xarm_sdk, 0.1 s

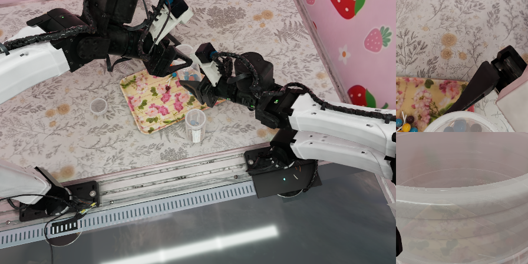R 217 -89 164, 64 71 -28, 74 -67 2, 54. L 224 -72 242, 13 -77 -62, -96 -26 11, 56. Camera -146 -33 710, 35 -8 -93, -20 -98 1
right.set_servo_cartesian([217.0, -88.8, 164.2, 176.8, -73.9, 51.2])
right.set_gripper_position(488)
left.set_servo_cartesian([223.7, -72.0, 242.3, 169.6, -50.8, -67.0])
left.set_gripper_position(498)

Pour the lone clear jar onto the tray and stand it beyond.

right.set_servo_cartesian([216.9, -88.8, 163.9, 176.9, -73.8, 51.1])
right.set_gripper_position(355)
left.set_gripper_position(356)
